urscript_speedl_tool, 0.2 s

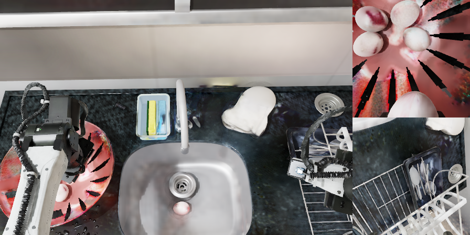R 298 600 204, 2 88 47, 24 -46 85, 56. L -256 754 292, -16 97 18, 44 -10 89, 40. Camera 912, -1 87 49, 100 1 0

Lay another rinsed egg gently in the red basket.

speedl(in_tool([0.000, 0.000, 0.000, 0.00, 0.00, 0.00]), a=5) # right
rq_move(103) # right
speedl(in_tool([0.005, -0.012, 0.096, 0.09, -0.05, -0.09]), a=5) # left
rq_move(160) # left
